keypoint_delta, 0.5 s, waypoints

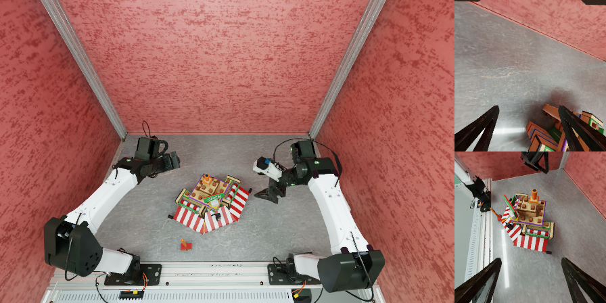R 124 631 366, -74 65 17, 23 1 97, 91. L -243 698 503, 16 76 63, 94 -31 14, 92. Camera 893, 1 77 63, 100 -1 0

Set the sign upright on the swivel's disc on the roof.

R502502493500503498506504506 L500500500504499501496502499
